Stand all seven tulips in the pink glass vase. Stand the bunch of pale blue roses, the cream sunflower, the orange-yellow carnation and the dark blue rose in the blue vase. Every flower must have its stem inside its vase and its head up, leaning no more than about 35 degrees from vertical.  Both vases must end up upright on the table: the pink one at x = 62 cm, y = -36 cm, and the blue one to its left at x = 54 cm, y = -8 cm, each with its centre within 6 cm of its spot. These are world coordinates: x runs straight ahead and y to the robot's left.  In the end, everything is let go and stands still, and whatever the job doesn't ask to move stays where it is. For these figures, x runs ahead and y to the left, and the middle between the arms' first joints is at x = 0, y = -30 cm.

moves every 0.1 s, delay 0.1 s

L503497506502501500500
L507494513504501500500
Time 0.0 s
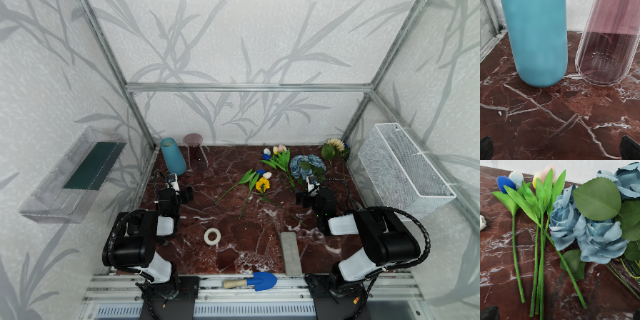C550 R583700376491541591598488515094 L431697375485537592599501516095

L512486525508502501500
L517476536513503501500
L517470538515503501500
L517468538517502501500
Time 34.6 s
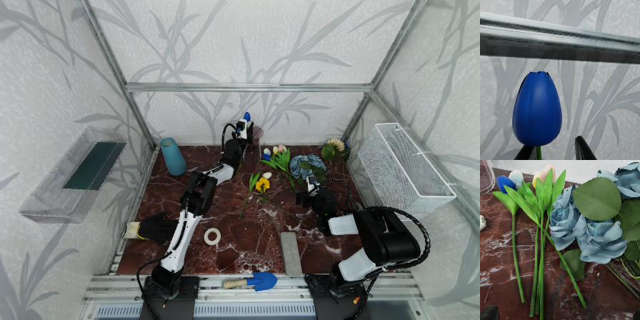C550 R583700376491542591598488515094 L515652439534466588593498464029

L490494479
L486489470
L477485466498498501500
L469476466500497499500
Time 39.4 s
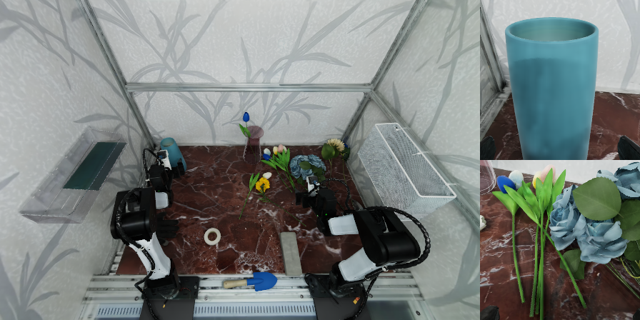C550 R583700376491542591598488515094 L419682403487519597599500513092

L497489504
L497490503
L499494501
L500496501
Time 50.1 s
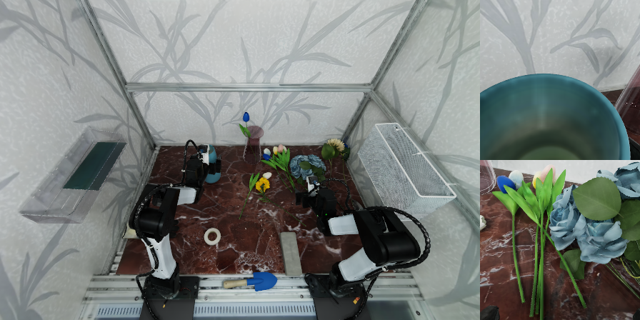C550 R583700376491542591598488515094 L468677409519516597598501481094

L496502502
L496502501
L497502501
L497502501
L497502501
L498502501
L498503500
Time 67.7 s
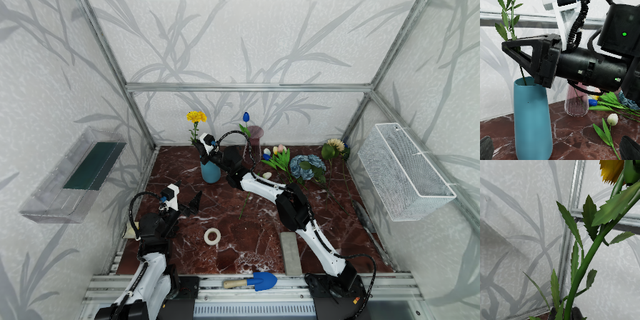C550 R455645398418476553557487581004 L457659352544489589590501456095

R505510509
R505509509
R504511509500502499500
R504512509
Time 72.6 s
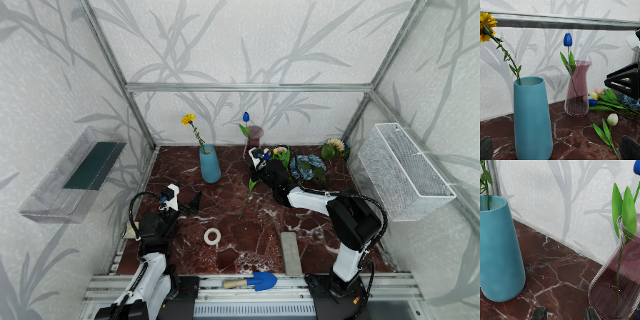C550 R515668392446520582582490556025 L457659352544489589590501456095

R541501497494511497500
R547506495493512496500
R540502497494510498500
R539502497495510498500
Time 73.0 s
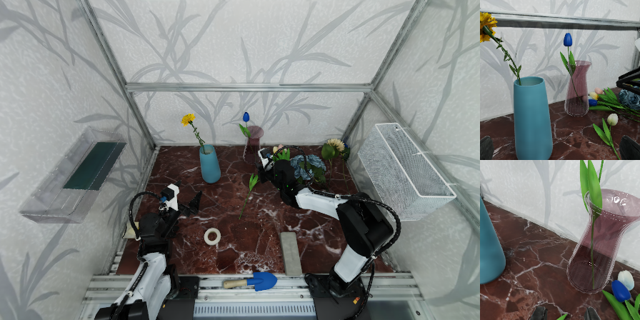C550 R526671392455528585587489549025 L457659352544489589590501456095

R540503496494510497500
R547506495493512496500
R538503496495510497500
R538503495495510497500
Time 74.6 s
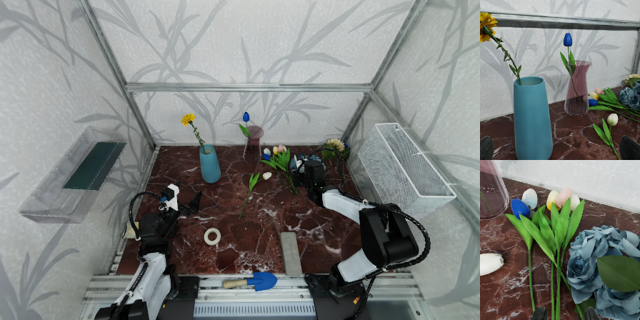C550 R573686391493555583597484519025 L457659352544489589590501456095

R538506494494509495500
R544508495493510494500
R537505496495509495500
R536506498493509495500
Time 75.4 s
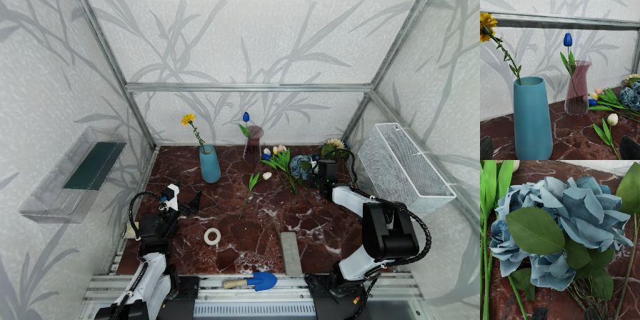C550 R596694390513566574597477504025 L457659352544489589590501456095

R538506502491510494500
R543506503490512493500
R549508502488514492500
R548510502487515491500
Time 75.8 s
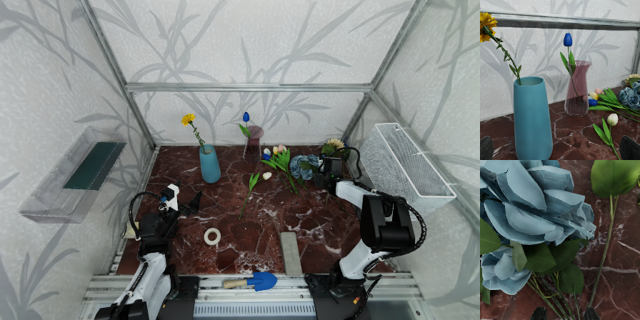C550 R608697392523571567596472497025 L457659352544489589590501456095

R541508501487513492500
R542508501485514491500
R544507501483516491500
R534503500487513492500
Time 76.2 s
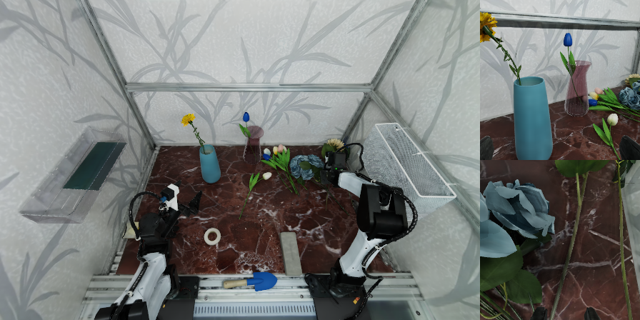C550 R620701395536576554593464489025 L457659352544489589590501456095

R533503498484514492500
R530503496483515492500
R526501499486513493500
R525501495484514492500
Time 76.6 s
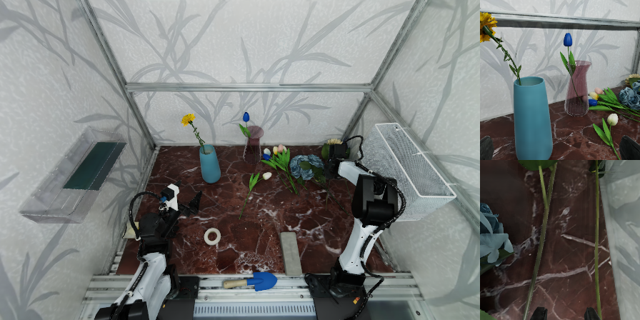C550 R629702400546579540588456484025 L457659352544489589590501456095

R522500493483514492500
R520498497484514492500
R517497493484513493500
R513497489484512493500
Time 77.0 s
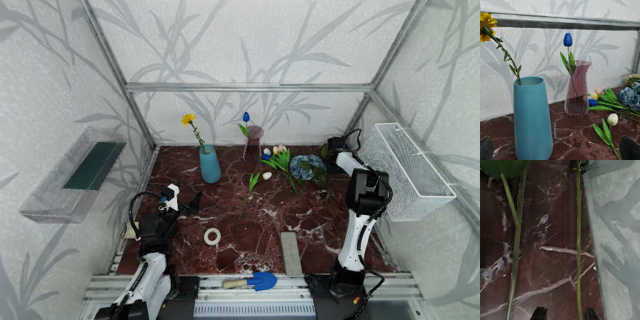C550 R634703404555580526584449480025 L457659352544489589590501456095

R511496488485510494500
R510496488486510494500
R508496487488508494500
R508496488488508494500
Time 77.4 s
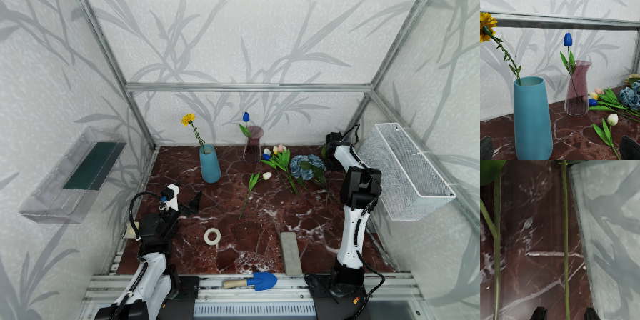C550 R637703406559579514580444479025 L457659352544489589590501456095

R508496487487508494500
R507495489490507495500
R505496485491505496500
R503496481492504496500
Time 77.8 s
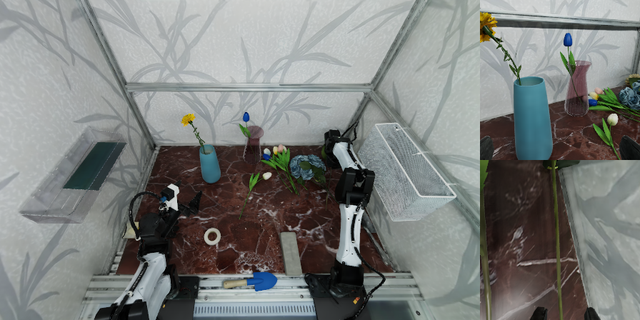C550 R639703408562578507578441478025 L457659352544489589590501456095

R503495486494503496500
R503494490496502496500
R503495491497502497500
R502495493497502497500
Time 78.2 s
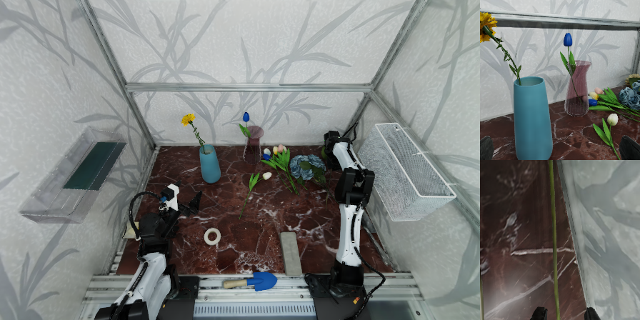C550 R639702405563578503577439479025 L457659352544489589590501456095

R501496495
R501497498
hold
R499502500
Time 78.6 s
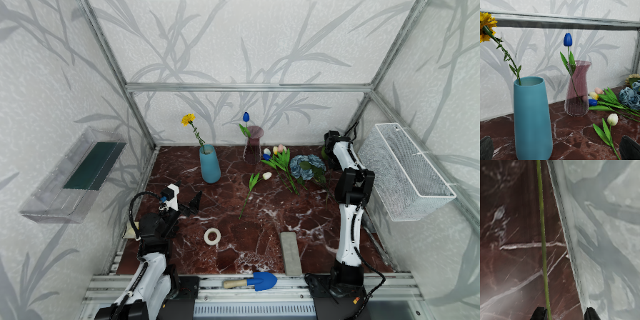C550 R640701404565576501575437479025 L457659352544489589590501456095

R499502501
R499502501
R499501502
R499500502
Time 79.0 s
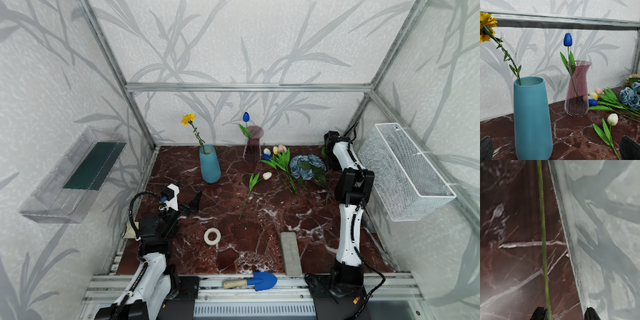C550 R640701403565576500574437479025 L457659352544489589590501456095

R499500502
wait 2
R502501499
R505502498500501501500
R507505498501501503500
R509507497501501505500
R506509499501500508500
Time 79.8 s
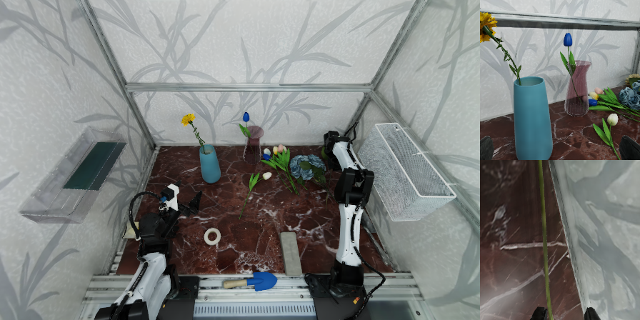C550 R640701404565576500575437479025 L457659352544489589590501456095

R504510499501500510500
R503510500502499512500
R500510501502499513500
R498510503502498514500
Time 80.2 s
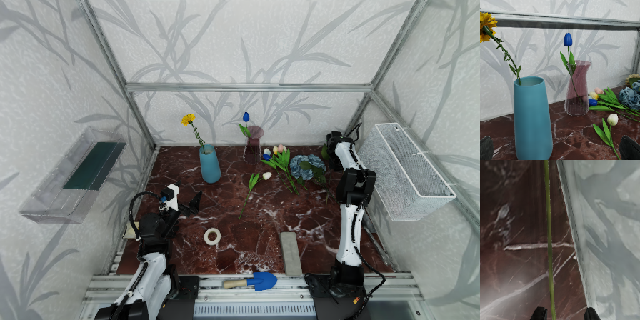C550 R641704404559581500579443478025 L457659352544489589590501456095

R498509503502498514500
R499510504502498513500
R500513503502498512500
R502516501500499510500
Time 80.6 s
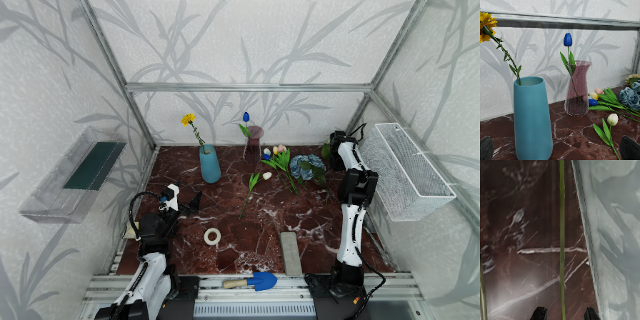C550 R640706405550586503585452478025 L457659352544489589590501456095

R504517501500499508500
R504515501499499506500
R505512501500499505500
R505510501500499504500
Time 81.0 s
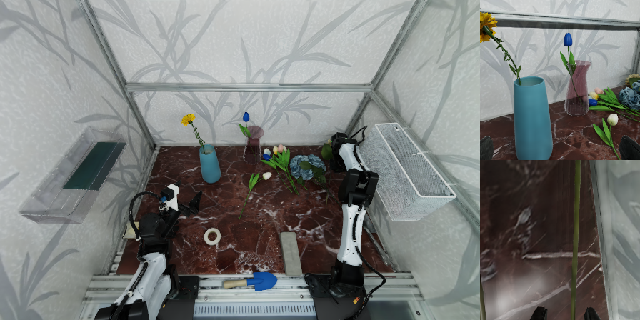C550 R640710405545589502587456478025 L457659352544489589590501456095

R506509501500499504500
R506508501500500503500
R505508501500500503500
R505507501501500503500
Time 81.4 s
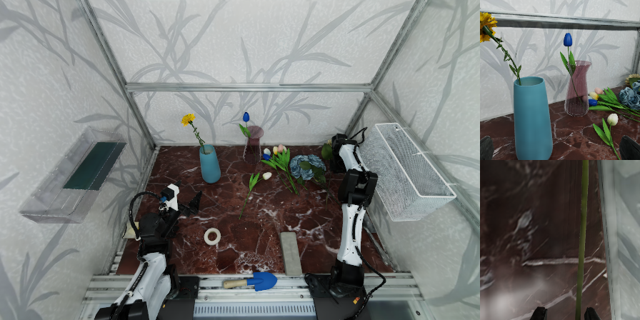C550 R641712405544590501588457479025 L457659352544489589590501456095

R505504501501500503495
R504503501501500503495
R504503500501500503494
R504503500501499503494
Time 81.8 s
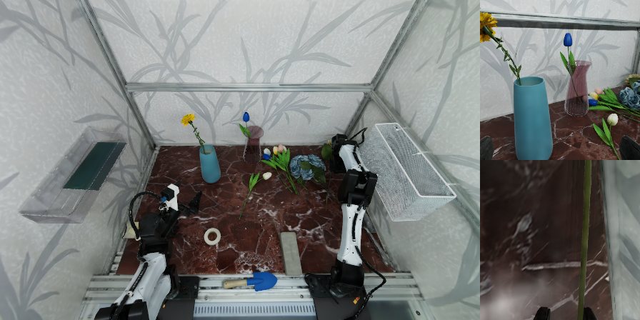C550 R641713405544590501588457479021 L457659352544489589590501456095

R504502500501499503494
R503502499500500503494
R503502499500500502494
R501501499500500501495
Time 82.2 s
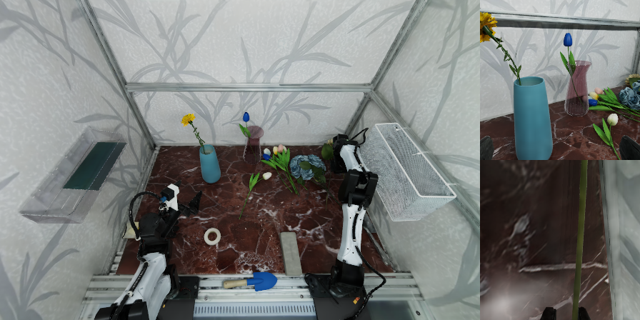C550 R642713405543590501588458479012 L457659352544489589590501456095

R500501501501499501495
R499501500500499501495
hold
R498499499
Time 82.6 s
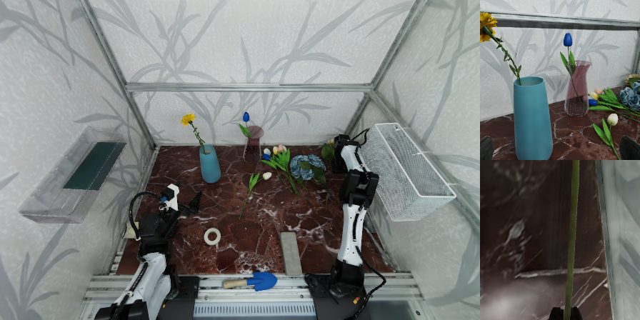C550 R643714406542591502589459478003 L457659352544489589590501456095

R497499499
R498499499
R498499499499500500507
R499499498
R499499498
R500499498
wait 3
R499495499500500498505
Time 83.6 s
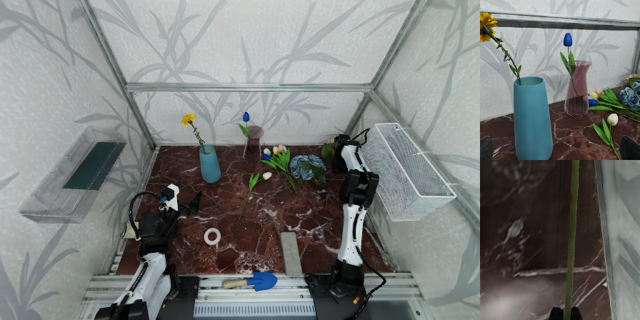C550 R643714405542591502589459478003 L457659352544489589590501456095

R499490499501500495500
R496481496504499491500
R492472493508498487500
R484466491515496487500
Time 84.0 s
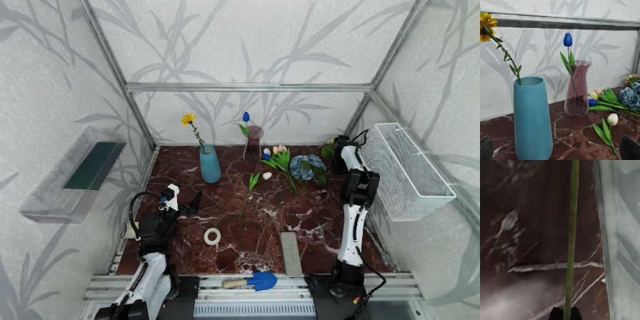C550 R643714402545589500587456479003 L457659352544489589590501456095

R480464495524494487500
R476465500531491489500
R471464508536488491500
R471460514539488492500
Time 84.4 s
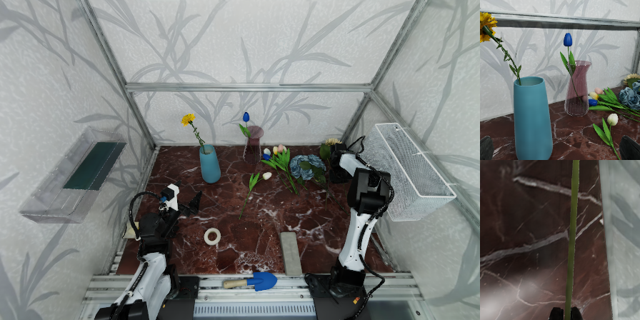C550 R635710389552585509585451481003 L457659352544489589590501456095

R474456515541489494500
R484460521534493495500
R479455521533492497500
R473453518533490499500
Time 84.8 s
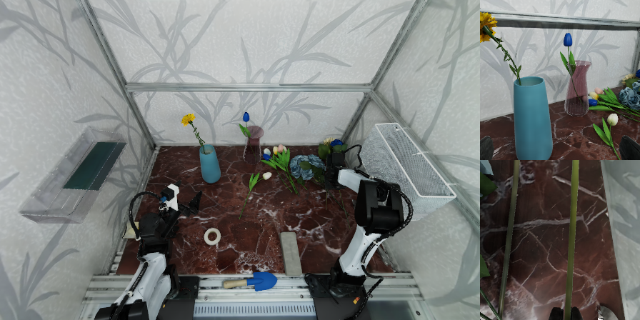C550 R627704385551579535586453480003 L457659352544489589590501456095

R462449508532486501500
R456441508533484502500
R454434513533483504500
R451433513532483506500
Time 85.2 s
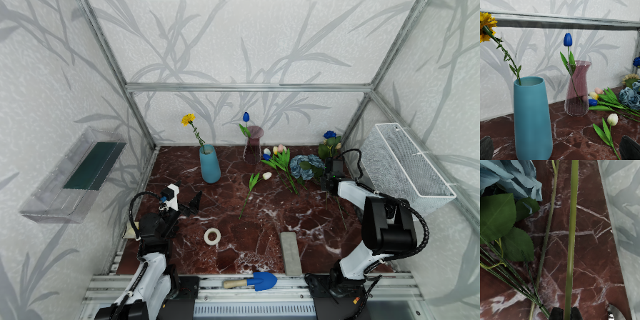C550 R615695383543571556590459484003 L457659352544489589590501456095

R449433513529482509500
R447433511526482511500
R446433511524481512500
R444433510522481514500
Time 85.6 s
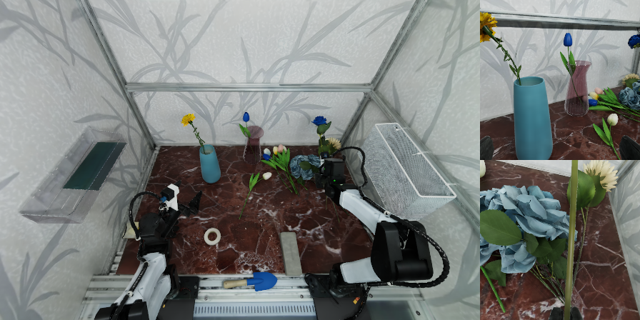C550 R600679383524560576595469494003 L457659352544489589590501456095

R443432511521481515500
R442428512521481517500
R459440511518487514500
R459438510517488516500
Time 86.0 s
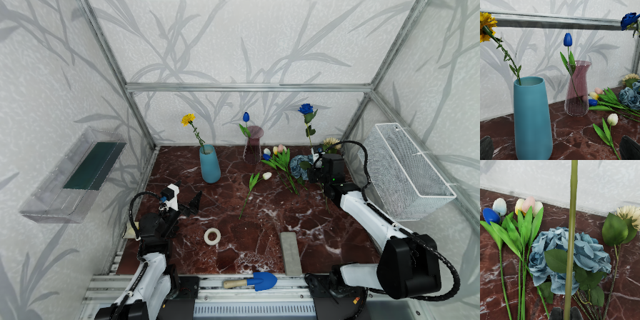C550 R584666385501552585597480511003 L457659352544489589590501456095

R455436510517487517500
R445427511519484520500
R459439509517488516500
R459440509517488517500
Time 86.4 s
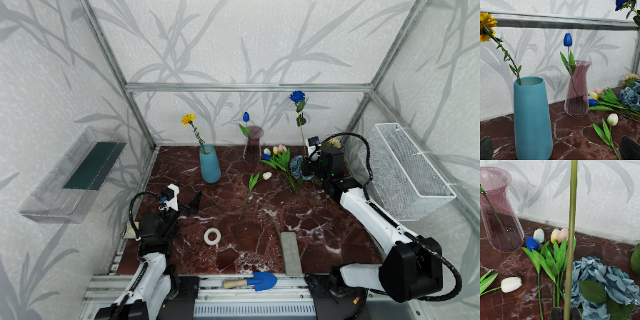C550 R570654387483544588597491524003 L457659352544489589590501456095

R455440511517488519500
R444429513519485522500
R457437512518489518500
R458436511519489519500
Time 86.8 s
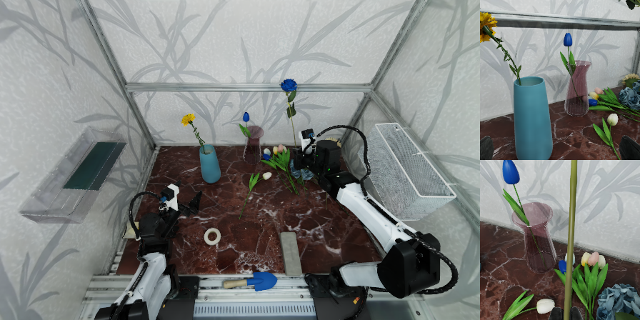C550 R557644388466535587593502536003 L457659352544489589590501456095

R455435510520489521500
R444430512521487524500
R458438508519490520500
R459435507520490521500
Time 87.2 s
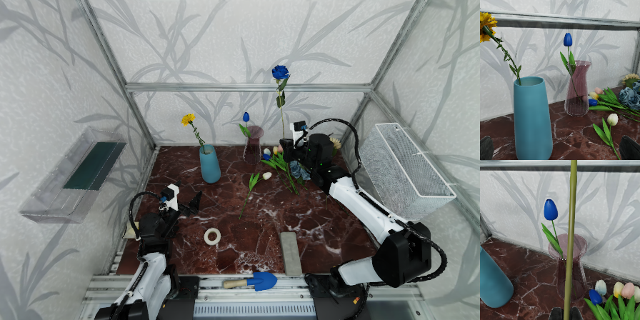C550 R543635391452523585588511547003 L457659352544489589590501456095

R457432506522490523500
R445427507524487525500
R459438503521490521500
R466441501520492520500
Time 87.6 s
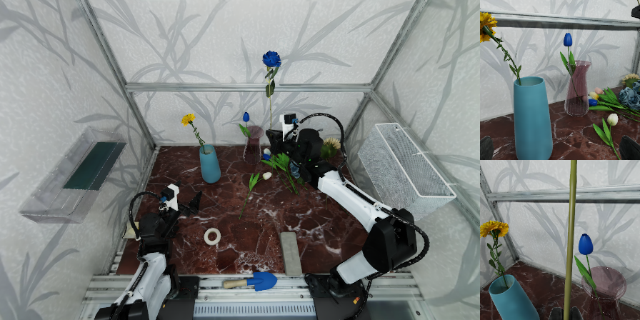C550 R529626395441507580580519557003 L457659352544489589590501456095

R469441500520493520500
R464439500521492521500
R460444498521491521500
R461447497521492521500
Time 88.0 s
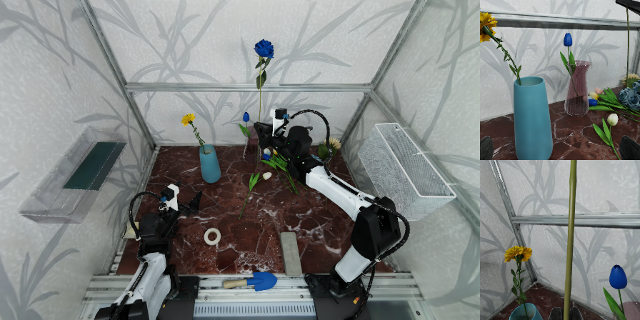C550 R517619397435492575573522565003 L457659352544489589590501456095

R463447497520492521500
R463448496521492522500
R464449495521493522500
R465453494521493522500
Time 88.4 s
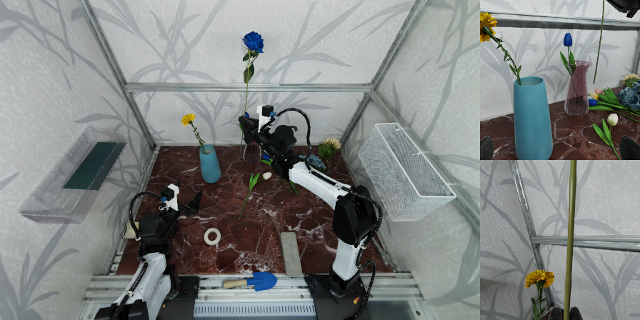C550 R502614400431475568564523573003 L457659352544489589590501456095

R468457492519493520500
R474461491517494519500
R482464491515495517500
R487467490514496515500
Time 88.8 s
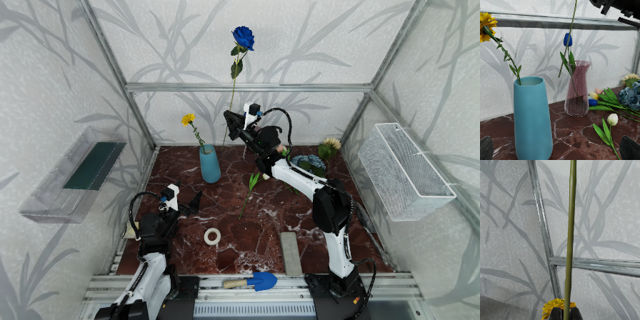C550 R489609402430460559556521580003 L457659352544489589590501456095

R491470490512497514500
R494474489510497512500
R495477489509497511500
R496479490508498511500
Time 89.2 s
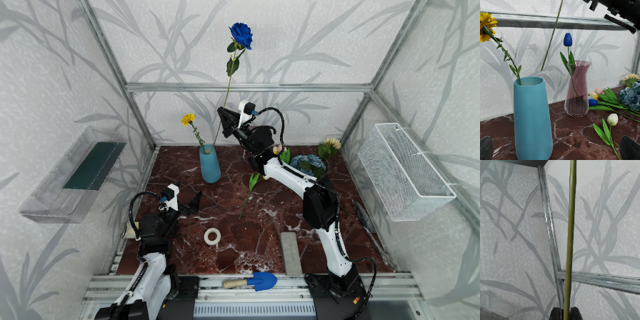C550 R484606402432451554553519583003 L457659352544489589590501456095

R495480491508498510500
R495482491507498510500
R495483491507498510500
R498483491506498509500
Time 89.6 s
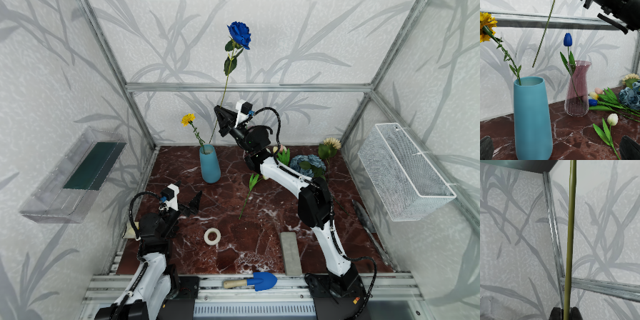C550 R481604402432448552551517584003 L457659352544489589590501456095

R501484491505498509500
R503485490505499508500
R504484490505499508500
R504485490505499508500
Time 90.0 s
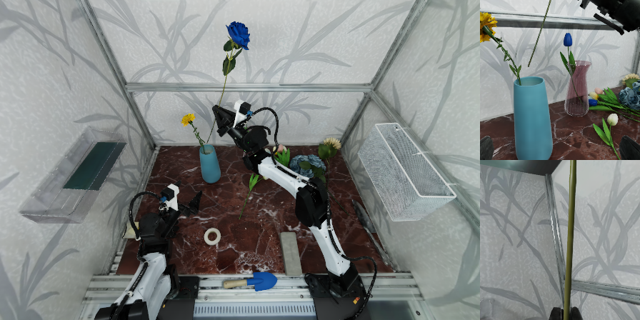C550 R480604402433446551550517585003 L457659352544489589590501456095

R504485491504499507500
R504487492504499507500
R504489494503500505500
R504493497502500504500
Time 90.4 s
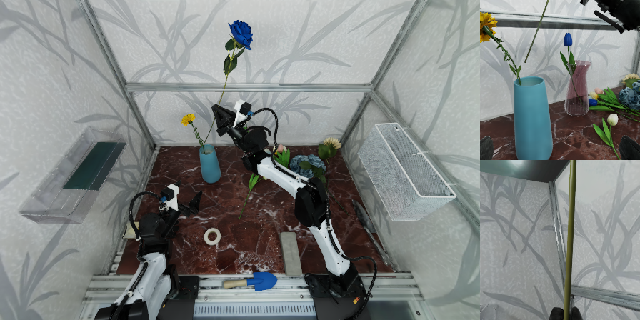C550 R480602400434442548548517586003 L457659352544489589590501456095

R503497499
hold
R500501501
R499503502
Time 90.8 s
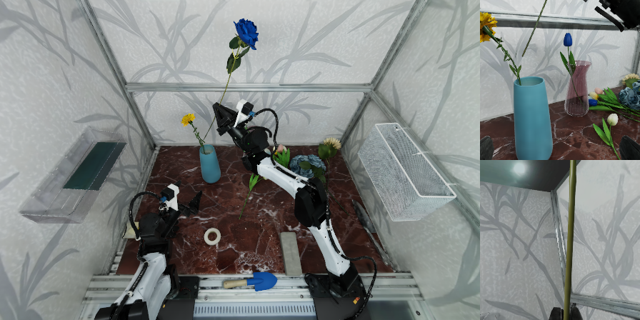C550 R481600399436439547548517586003 L457659352544489589590501456095

R499503502
R499503502
R499502502
R499502501
R499502501
R499502501
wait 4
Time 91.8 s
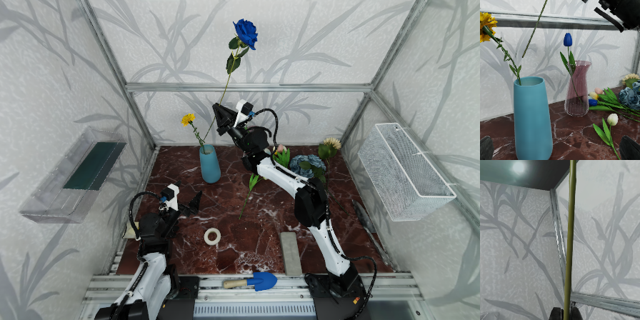C550 R481600400436440548548517586003 L457659352544489589590501456095

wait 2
R499503501499501499500
R497506503498501497500
R492514506495502495500
R489521509493503492500
R485531512491503490500
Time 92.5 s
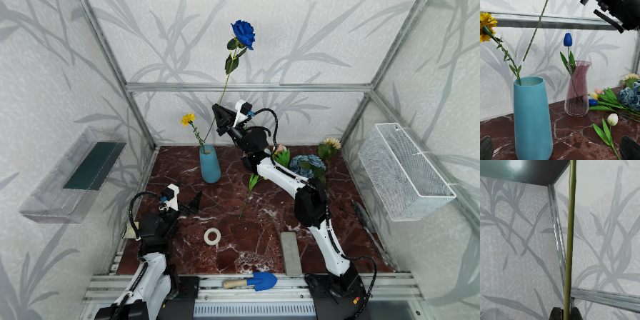C550 R480602401435443550549519585003 L457659352544489589590501456095

R482540514489502489500
R486534511492502491500
R486540512492501491500
R487542512493500491500
